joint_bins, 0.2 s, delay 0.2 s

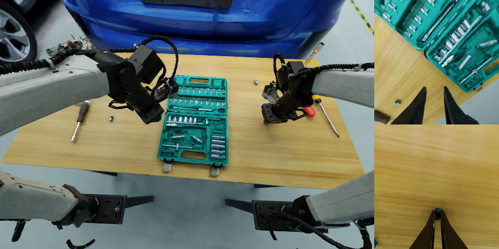R joints 2 105 64 -47 0 -5, 319 -302 18, 2 -1 -100, 12 -99 1, 11. L joints -31 99 74 -56 3 19, 292 121 97, 11 -14 -98, -77 -64 0, 31. Camera 56 -3 548, 42 3 -91, 3 -100 -1

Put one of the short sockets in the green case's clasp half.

155 124 145 112 128 127 0 149 129 128 125 127 129 88
